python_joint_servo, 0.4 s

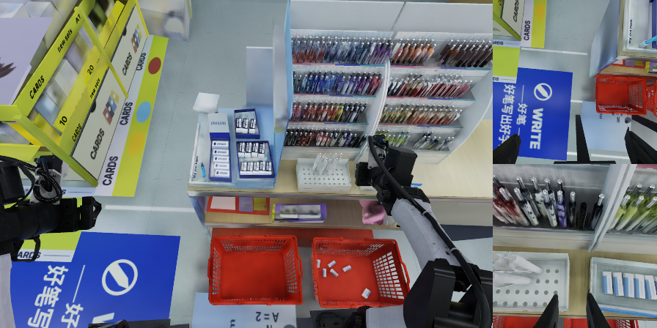R joints -13 92 61 -13 -5 -9, 438 -394 138, 73 -6 -68, -5 -100 4, 23. L joints 13 77 99 -84 7 12, 273 356 308, 49 -1 -87, 0 -100 1, 92. Camera 47 -8 871, 49 -3 -87, -5 -100 0
right.servo_j([-0.228, 1.605, 1.064, -0.220, -0.093, -0.151])
right.gripper.move(0.023)
left.servo_j([0.232, 1.337, 1.725, -1.468, 0.130, 0.208])
left.gripper.move(0.092)

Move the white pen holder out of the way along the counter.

right.servo_j([-0.223, 1.674, 1.046, -0.119, -0.107, -0.140])
